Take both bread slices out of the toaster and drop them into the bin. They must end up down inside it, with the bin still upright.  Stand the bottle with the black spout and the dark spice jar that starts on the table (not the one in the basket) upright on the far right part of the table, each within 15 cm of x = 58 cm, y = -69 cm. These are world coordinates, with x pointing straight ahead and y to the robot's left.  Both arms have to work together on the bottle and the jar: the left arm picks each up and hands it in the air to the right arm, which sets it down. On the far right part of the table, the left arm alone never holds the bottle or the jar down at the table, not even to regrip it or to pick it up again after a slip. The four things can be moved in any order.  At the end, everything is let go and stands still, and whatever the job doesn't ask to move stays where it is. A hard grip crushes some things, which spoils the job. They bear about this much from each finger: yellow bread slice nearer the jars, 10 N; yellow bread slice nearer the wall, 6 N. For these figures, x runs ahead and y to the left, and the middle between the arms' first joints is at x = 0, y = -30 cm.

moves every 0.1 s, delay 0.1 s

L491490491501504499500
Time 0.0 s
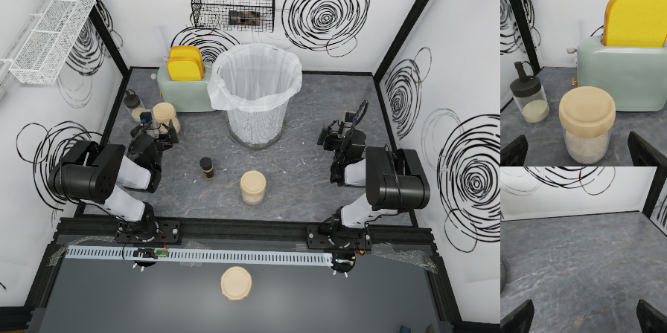C562 R578690391505531595599507492094 L420683391489515598599502510093

L483480482502508499500
L462477488499510499500
L452485502494513499500
L449513521484517499500
L452527533480521498500
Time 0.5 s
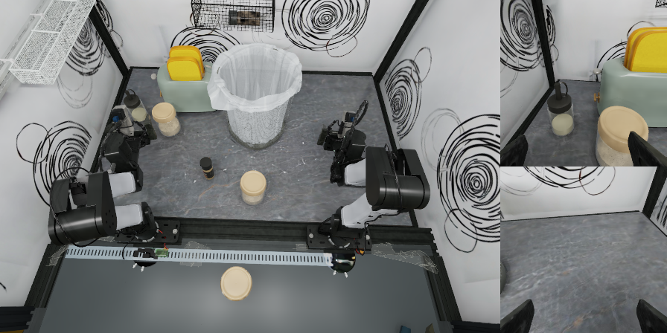C562 R578690391505531595599507492094 L402672389488509599599501512093

L463543541479523498500
L470548544481523499500
L488533531488519501500
L499518514494513501500
L507503500499508501500
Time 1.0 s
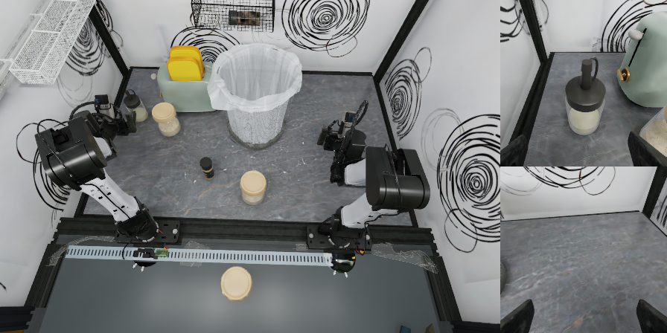C562 R578690391505531595599507492094 L385688405507534594600498493093

L504497499501505501500
L501497500501503501500
L500497500
L499497500
L499497500
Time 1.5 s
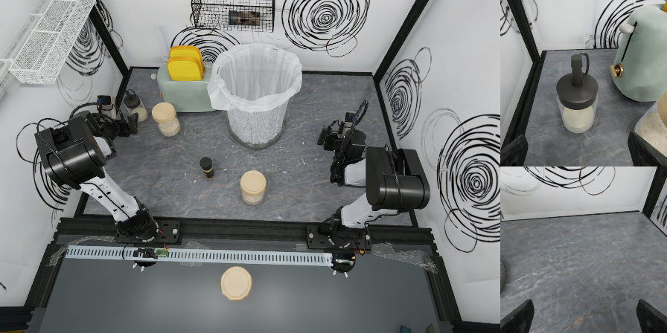C562 R578690391505531595599507492094 L387689405511535593599499489093

L499497500
L499497500
L499497500
L499497500
L499496501
L499496501
L499496501
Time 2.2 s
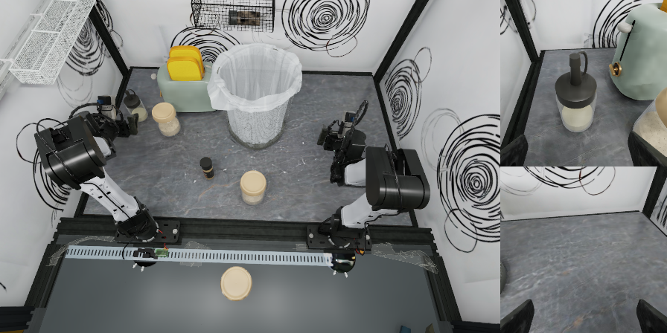C562 R578690391505531595599507492094 L387689405512535593599499488093

L498496501
L498496501
L498496501
L499496501
L499496502
L499496501
L499496501
L499496501
L499496501
L499496502
L499500516
L499505530
L499511541
L502519545
L502519540
L500515536
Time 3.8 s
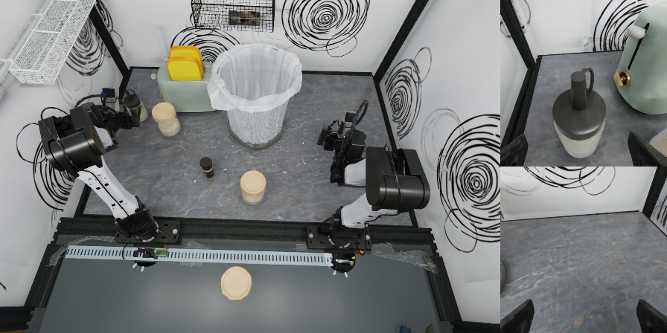C562 R578690391505531595599507492094 L387691416514535593599500485093

L499511530501497499500
L500510526501497499500
L500508517500497499460
L501507509500498499460
L501506504500498499474
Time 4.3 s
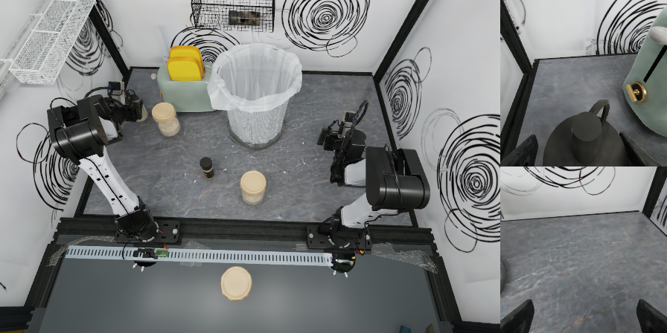C562 R578690391505531595599507492094 L387694426513534593599500486068

L501507503499498498489
L501506503500498499489
L501506503500498499489
R488495494501493500500 L501492503
R476489487501486500500 L501477503
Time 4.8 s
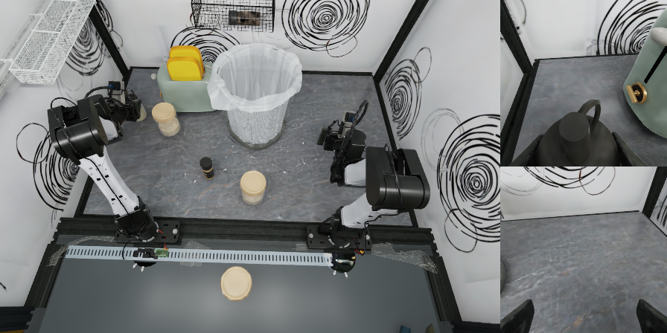C562 R578690391505531595599507492094 L387694426513534593599500487061

R465483482502480500500 L510460502500499500490
R458480481503476500500 L519444502502500501490
R455485479501475500500 L534427501505504503490
R455491476499474500500 L544421499505507504490
R455492475499474500500 L550424490504512504490
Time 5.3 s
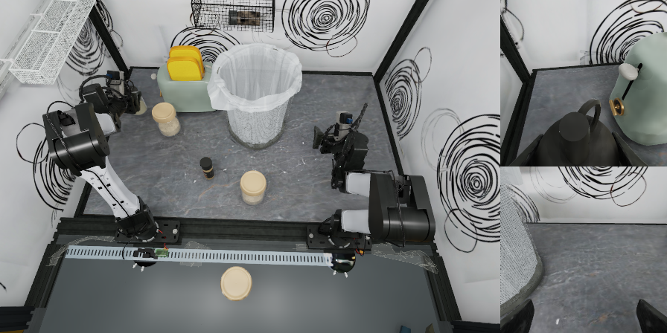C562 R567682386485526595599507514094 L394679425515535593599501484061

R456493474499474500500 L552429484502515504490
R456494473499473499500 L559444473500520503490
R457493472500473499500 L568456465498525503490
R457491471500474499500 L577471457497529502490
R457490470501474500500 L581479453497531501490
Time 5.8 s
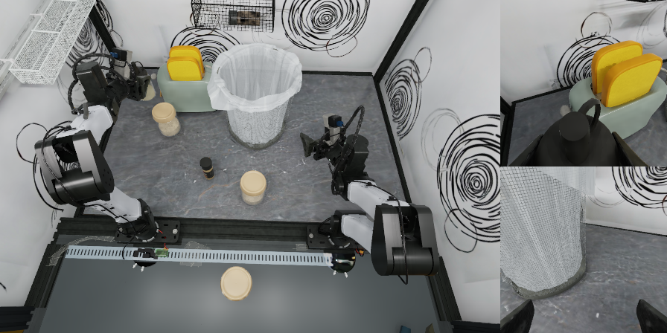C562 R552676378457523587590507543094 L415654416533532589593506463061

R459488470501474500500 L582486450497532501490
R461487471502474500500 L582493447497532500490
R462484471502474500500 L581501444496532500490
R462480471503474501500 L579507442496532499490
R462476471505474501500 L577509441496532499490
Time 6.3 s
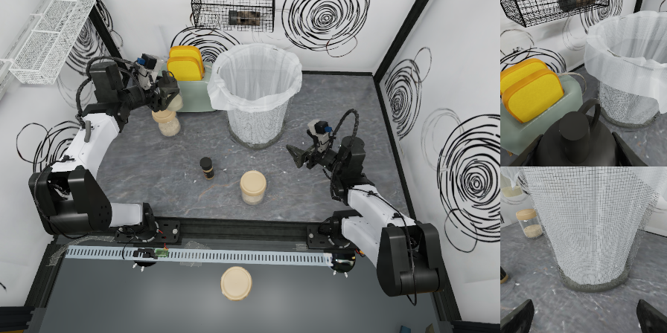C562 R537673368433522571573507568094 L445647396564534568571506430061

R463476470505474501500 L575509441496531499490
R465476470505474501500 L574508440497531499490
R466475470505474501500 L572507440497531498490
R467474470505475501500 L570508441497531498490
R467475469505474501500 L569507442498531497490
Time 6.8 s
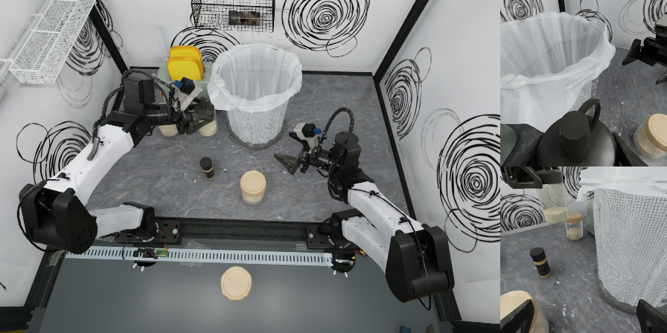C562 R524667358414518548550505587094 L474649371586536535536503407061

R469477469504475501500 L569507443498531497490
R470478469504475501500 L570508445497531497490
R479483477503482501500 L548506465498521497490
R489487486503489501500 L525500484499511497490
R496491493502494501500 L508491499502503496490
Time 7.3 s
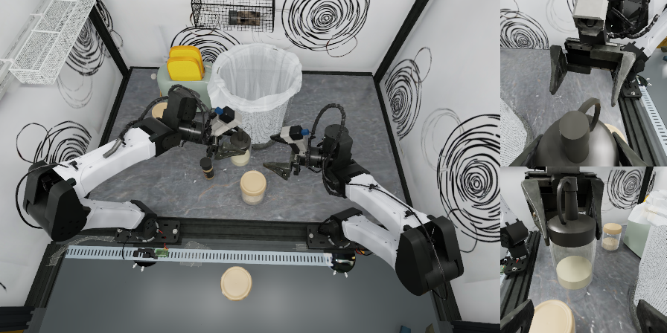C562 R512661348404516524524502597094 L498654349593538497498497400061

R497492496502496501500 L505489501503501496490
R497492497502497501500 L505490501502501496490
R498492498502497501500 L504490501502501496490
R498492498502498501500 L504491501502501496490
R498492498502498501500 L504491500501501497490
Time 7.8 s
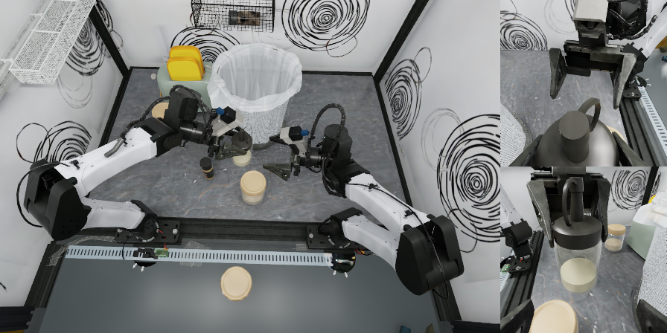C562 R512661348404516522522502597094 L499654349593537497497498400061

R498492498 L504491500501501497490
R498492498 L504492500501501497490
R498492498 L504492500501501497490
R498492498 L504492500501501497490
R498492498 L504492500501501497490
R498492498 L504492500501501497490
R498492499 L504492500501502497490
R499494499 L503494499501502498490
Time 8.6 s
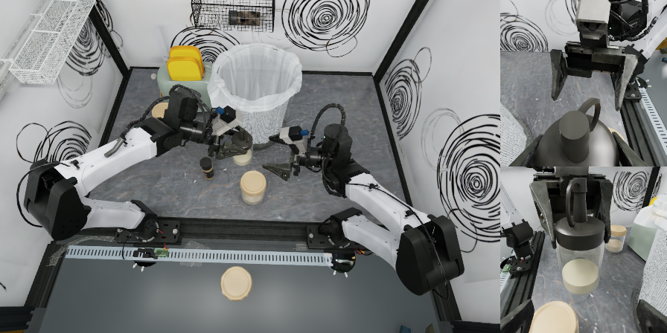C562 R512660347404515521522501598094 L499653349593536497498498400061

R500498499 L502495499
L502497500
L502497500
L502498500
L502498500
L502498500
L502498500
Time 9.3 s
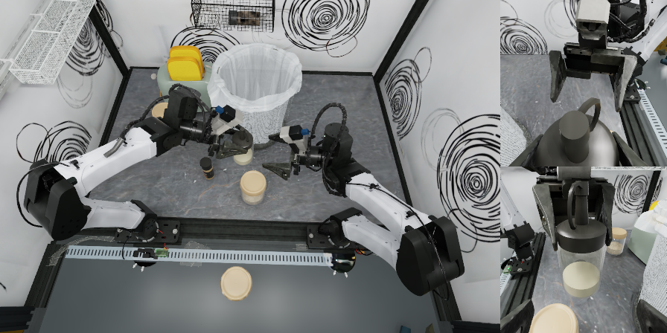C562 R511659347403515521521500598094 L499652349594535496497499400061

L502498500
L501498500
hold
hold
hold
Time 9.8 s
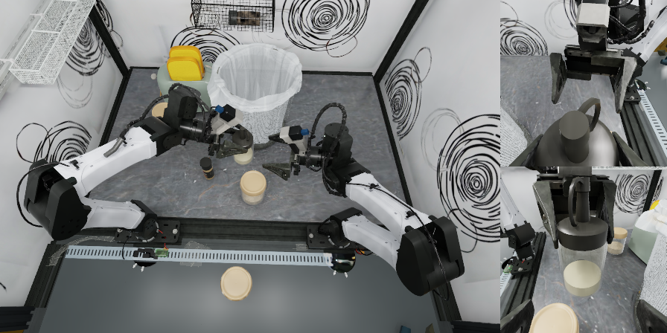C562 R511659347403515520521500598094 L499651349594534496496499400061

hold
R487502502
R474504503
R463505506
R461503513501503501500
R465498518502506503500
R468492518504506504500
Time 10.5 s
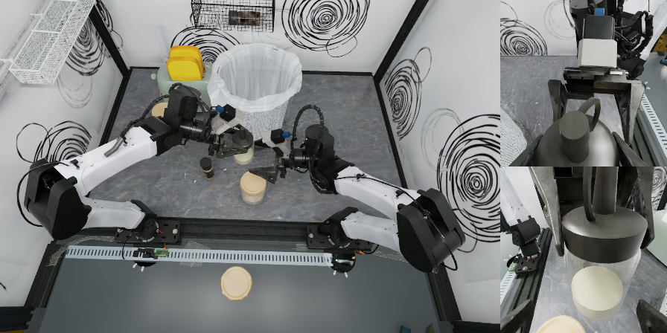C562 R500664346403519514515503599094 L500651349594534496496499400061

R474490516504506505500
R477491514503506504500
R486492512503505504460
R492493509502504503460
R495497506500503501474
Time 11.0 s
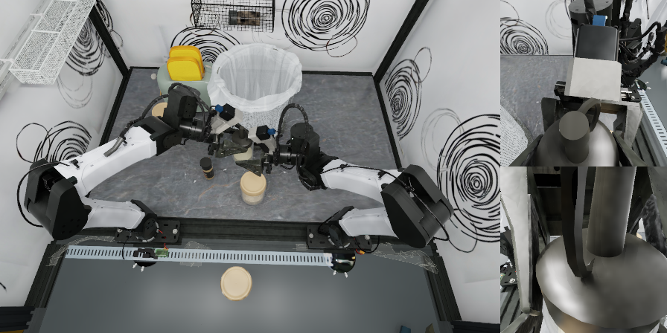C562 R492663350403516517518500598069 L499652349594535496497498400061

R496498502499502501488
R496498502499502501489
R496498502499501501489
R495498501 L502499501501499499522
R495498501 L502499501501499499521
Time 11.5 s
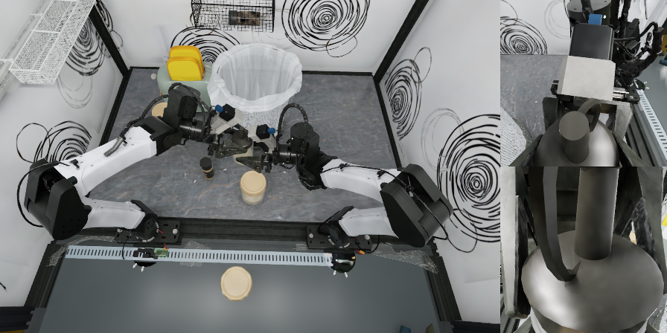C562 R492663350403516518519499598062 L499652349594534496496498400063

R496498502 L501500501501499500515
R497495504 L498504501
R497493504501502502490 L497505501498498502500
R497493504501502502490 L497507501497498502500
R497493504501502503490 L483502501498498502500
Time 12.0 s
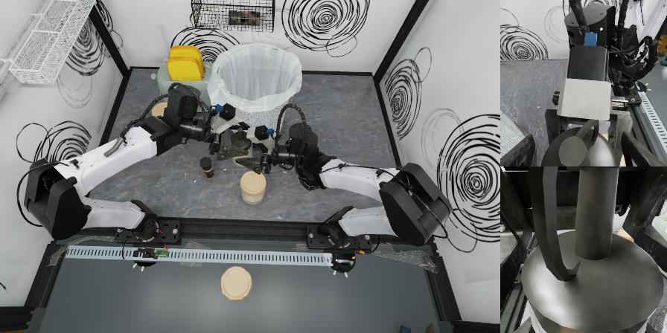C562 R491664350403517518518501598062 L500650349595532496495501400080

R497492504501502503490 L469497500498498502500
R497492504501502503490 L456493498498498502500
R497492504501502503490 L449490495497499502500
R522503514501512502490 L441504490496499503500
R547514524501521502490 L434520488494499504500
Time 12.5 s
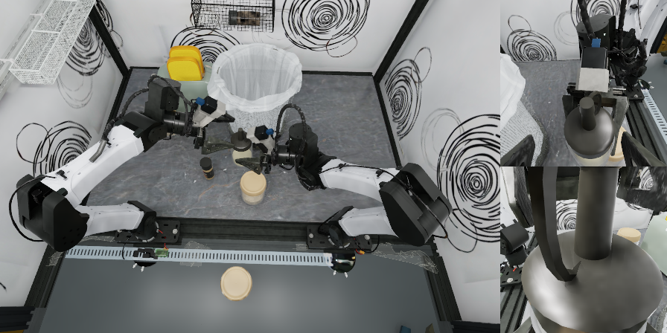C562 R492664350403518518519501598062 L488644352595531501499506400080

R568524532502528501490 L433548487492497506500
R574525536503531501490 L437566485491497506500
R571517541504529502490 L445581483490497505500
R569512544505528501490 L450590482489497504500
R567506549506526501490 L453588481491497503500
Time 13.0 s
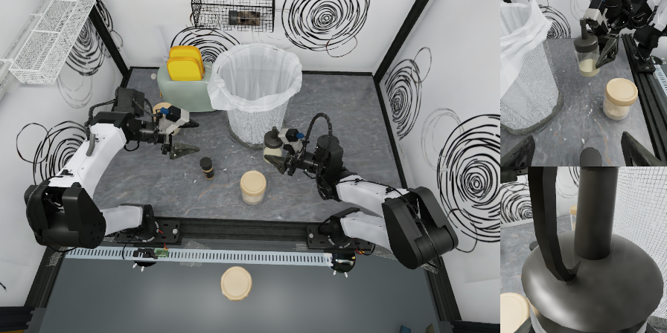C562 R519676362417522551553504585062 L462661357592538512510506401080

R563504550507523500490 L455582481495496503500
R556502555506520499490 L472554480497498501500
R551497560507518499490 L488529479
R544487571510517499490 L500509482498503500500
R542484577512517499490 L503506482494502499500
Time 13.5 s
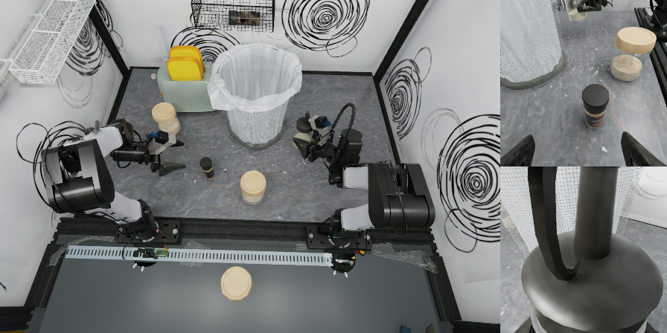C562 R545684382439527574578506562062 L448684357589541517516507402080

R540487581511517498490 L503506482491501499500
R541491582509519499490 L503506482489500498500
R542494584508520499490 L503506482489500498500
R542497583508520500490 L503506482488499498500
R542502583507521501490 L503506482488499498500
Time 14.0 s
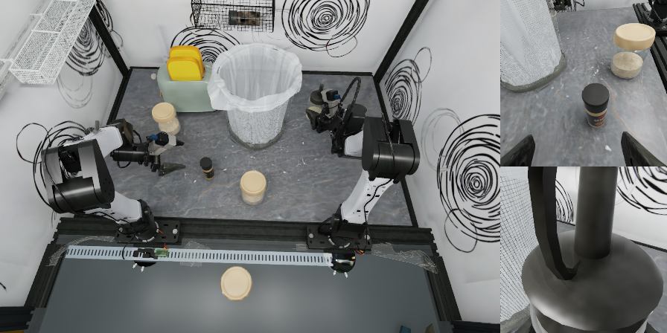C562 R561686414455525586589501546062 L448684357589541517514511402080

R542505582506521502490 L503506482488499498500
R540509579506521503490 L503506482488499498500
R539512575506520503490 L503506482488499498500
R534518561504518503490 L503506482488499498500
R530524549502515503490 L503506482488499498500
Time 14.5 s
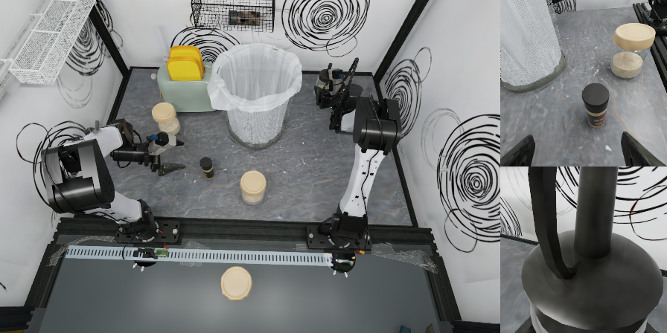C562 R574691446473520594596499528062 L448684357589541517514511402080

R522525529502512503490 L503506482488499498500
R516523516502508502490 L503505483488499498500
R512522506502506502490 L502504486490499498500
R510517505504505501490 L501501491493499499500
R509504506507504501490 L501500493495499499500
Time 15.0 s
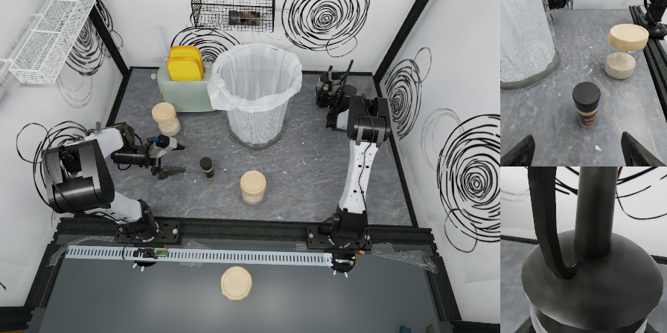C562 R578704454481523595598501520062 L448685354590542515514505401080

R509497505507504501490 L500500494495499499500
R508497503505504501490 L500500494495499499500
R508497502504504501490 L500500495496499499500
R508497502504504501490 L500500495496499499500
R508497502504504501490 L500500495496499499500
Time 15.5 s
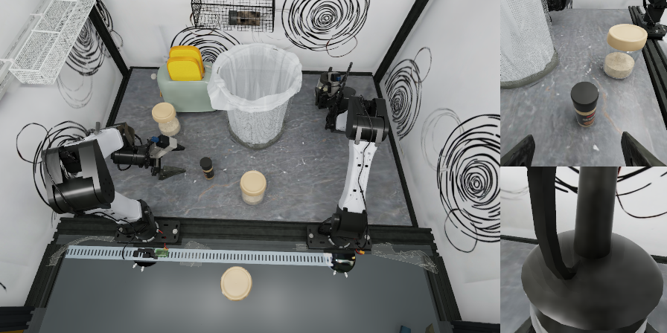C562 R579705455481521596598500519062 L448685354590542514514504401080

R508497503504504501490 L500500495496499499500
R508497503504504501490 L500500495496499499500
R507497502504503501490 L500500495496499499500
R507497502504503501490 L500500496497499499500
R506497502504503501490 L500500497
R506497502504503501490
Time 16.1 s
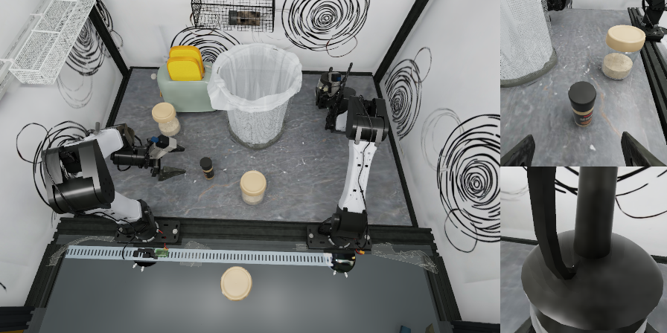C562 R579705455482521596598501518062 L448685353590542514514502401080

R506497502503503501490
R505497502503502501490
R505497502503502500490
R505497502503502500490
R505497502503502500490
R505497502503502500490
R505497502503502500490
R505497502503502501490
R504497501503502501490
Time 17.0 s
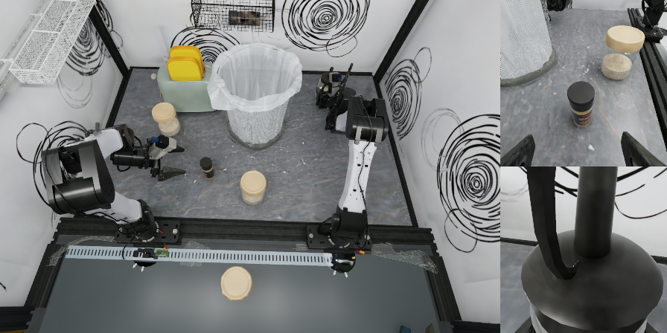C562 R580705455483520597599500517062 L448685353590542514515501401080

R502497501
R500497501
R500497500
R500497500
R499497500
R499498500 L512508501
R499500500 L524516503
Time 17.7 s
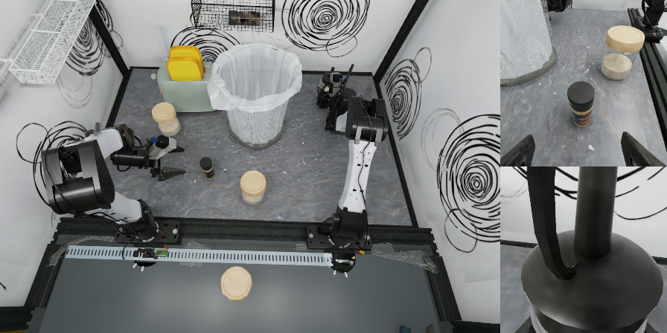C562 R581705455485518597599500516062 L448685353590542514515500401080

R499501500 L534520506501501499500
R499502500 L535518514503500499500
L532514523504498499500
L531511526506497499500
L528507527507496500500
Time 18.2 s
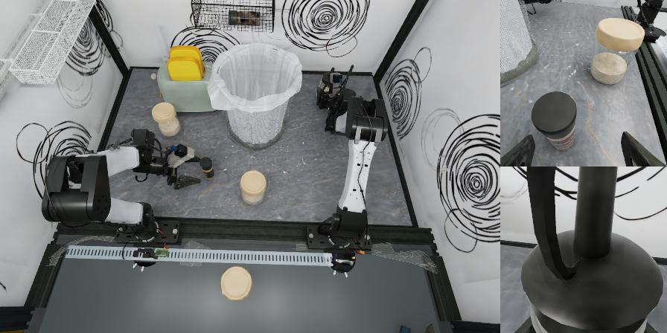C562 R581705455485517597599500516062 L461694348590543508511495401080

L524506525507496500500
R499501500499500500532 L516501523506496500460
R499501500499500500532 L508498520507497499460
R499501500499500500522 L504496516506498499465
R499504499 L503497510505499500485
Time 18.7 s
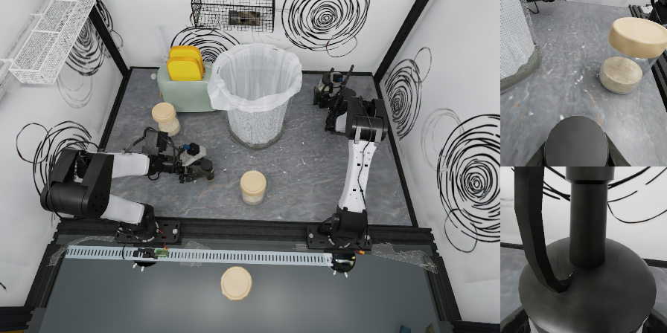C562 R581704456485516598599500516092 L468697352590543511514495401040

R499505499 L503498508505500500489
R499506498 L503498507505500500490
R499506498 L503498507505500500490
R501500485 L503485506505500500490
R504494472497499500500 L503472506506501500490
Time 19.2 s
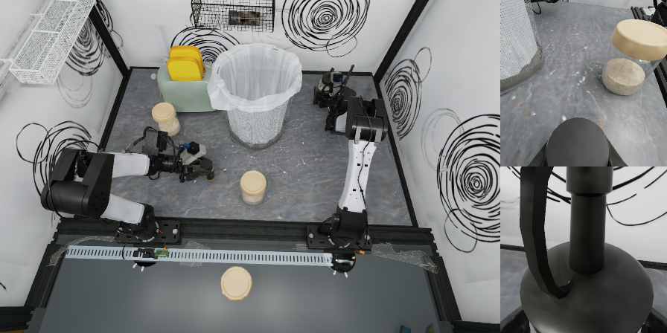C562 R581703456485515598599500515092 L468697353590542511515495401038

R506488460497499500500 L509457506506502500490
R508473459 L515447509506503500490
R502460457502497499500 L530442508505505500490
R495459454502494499500 L541442506502506500490
R481460444500487498500 L552442504501507500490
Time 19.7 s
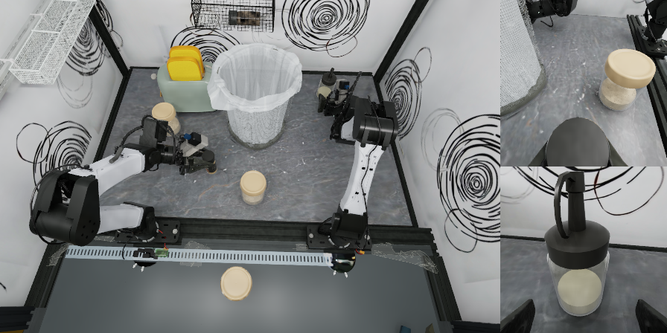C562 R584700441487519597599501513092 L473682353590543509511498401038

R472462436499481498500 L556440506502506499490
R461464429498475497500 L560441506502504499490
R453467427496471497500 L563445506502503498490
R446475425494469497488 L566448502502503498490
R443482422493467497488 L568448500503502497490
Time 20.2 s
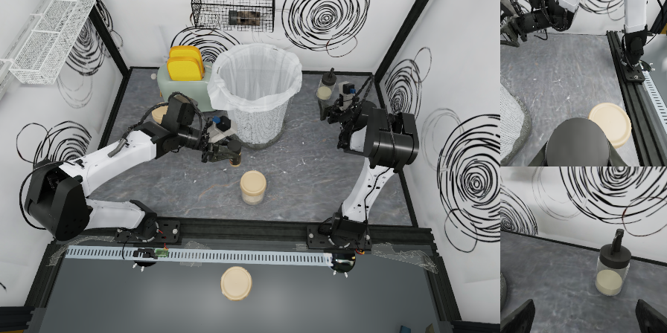C562 R574681418467516593594498534090 L495663349590544496498496400038

R441490419491466498492 L548460504504500497490
R441495418490466498500 L527472508505498496490
R439497416490465499500 L511483511505496496490
R438499413490464499500 L508486511505497496490
R440502411489464500500 L509484510506498495490
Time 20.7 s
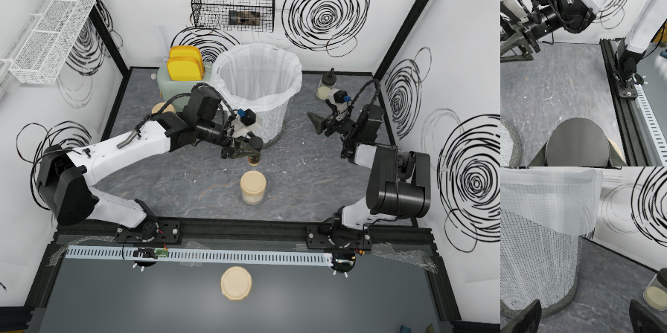C562 R554667394437516576576493564080 L508655346589546493495494400038

R442503410489465500500 L509483509507499495490
R445504409488465500500 L509483509507500495490
R448504408488466500500 L509483509507500495490
R452504407487466500500 L510482509507500494490
R455502407488466500500 L510481509508500494490
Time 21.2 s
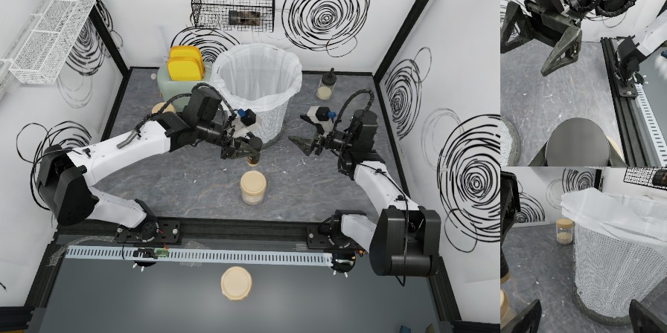C562 R532658365412517545544490589080 L507656346588547493497492400038

R471507432488476499500 L510481510508500494490
R486511459488486499500 L510480510508500494490
R497512480489494499500 L510480510508500494490
R499510486492496499500 L511480510508500494490
R500508488493496499500 L511480510508500493490
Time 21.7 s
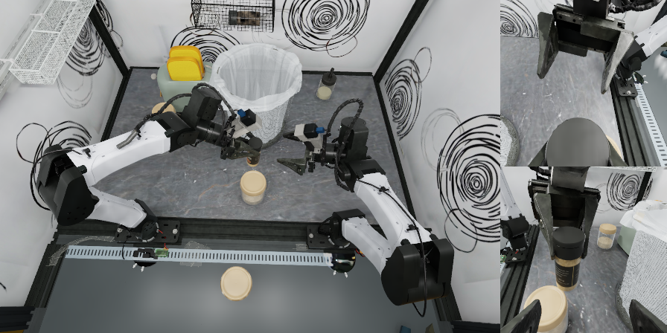C562 R522657349405519524524494597080 L507656346588547493497492400038

R500507489494496499500 L511480510508500493490
R500506489495496500500 L511480510509500493490
R499505488495496500500 L511480510509500493490
R499505487495496500500 L511480510509500493490
R499505487495496500500 L511480510509500493490
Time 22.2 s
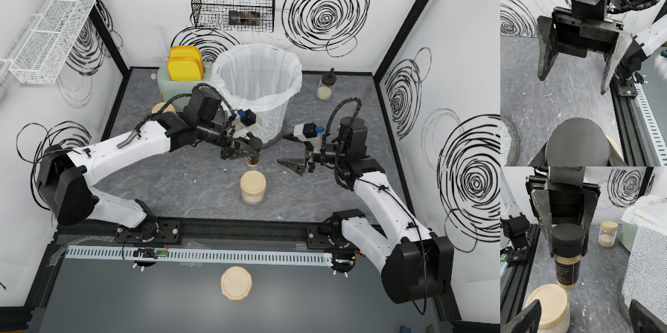C562 R522658349405520524523496597080 L507656346588547493497492400038

R500505488495496500500 L511480510509500493490
R500505488496496500500 L510480509508500494490
R499505488496496500500 L509482508507500494490
R499505488496496500500 L506486506506500495490
R499505488496496500500 L505490504504500496490
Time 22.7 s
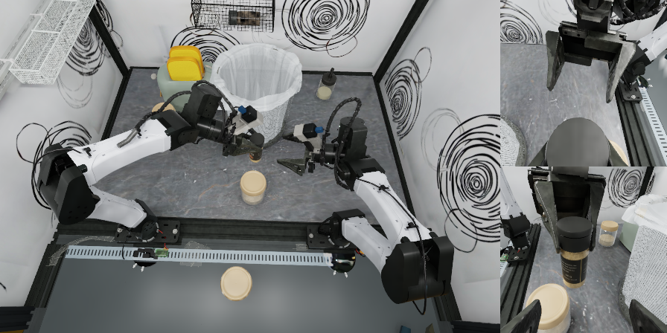C562 R522658348405520523523496597080 L509654348589545496497496400038

R500505489496497500500 L504492503503501497490
R500505489496496500500 L504493502503501497490
R500505489496496500500 L504493502503501498490
R499505488496496500500 L504492501503501497490
R499504488495496500500 L504492501503501497490
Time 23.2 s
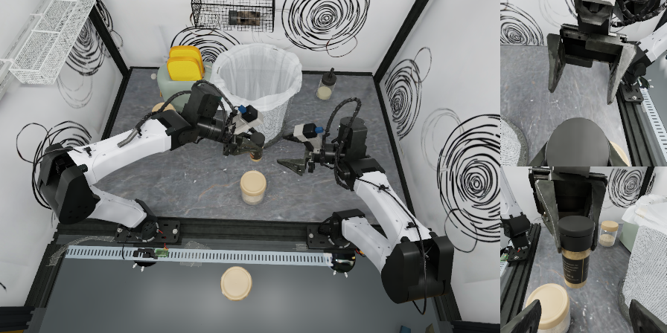C562 R522658348405520523523496597080 L509653348590544496497496400038

R499504488495496500500 L503492501503501497490
R500504488495497500500 L503493501503501498490
R499504488496497500500 L503493502503501497490
R499504488496497500500 L503493501503501497490
R500505489496497500500 L503493501503501497490
R500506490495497500500 L504493501503501498490
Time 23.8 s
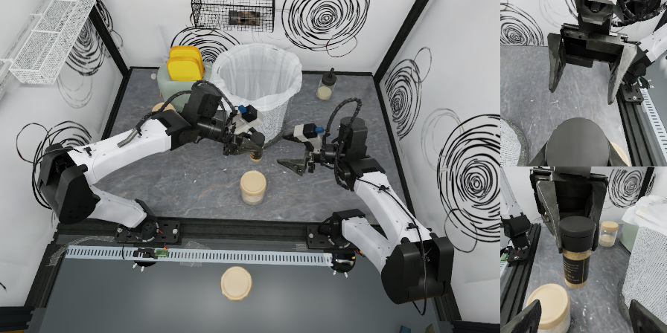C562 R522657348405520523523496597080 L509653348590544496497496400038

R500506490495497500500 L504493501503501497490
R487508491495497501500 L504493501503501497490
R474510492495496501500 L503493501503501497490
R464513494495497501500 L503493501503501498490
R463516500495500500500 L503493501503501498490
R468515505495503500500 L503493501503501498490
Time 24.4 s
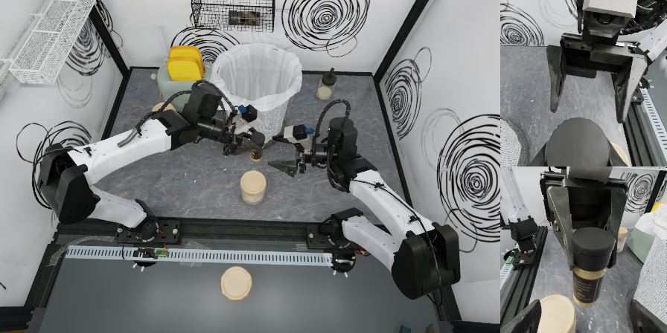C562 R513658347403519517517496598080 L509653348590544496497496400038

R472513506496504500500 L503493501503501498490
R479509505498504500500 L503493501503501498490
R482509503498503500500 L503494501503500498490
R490508501498503500460 L502496501
R496506499498502499460 L502497501
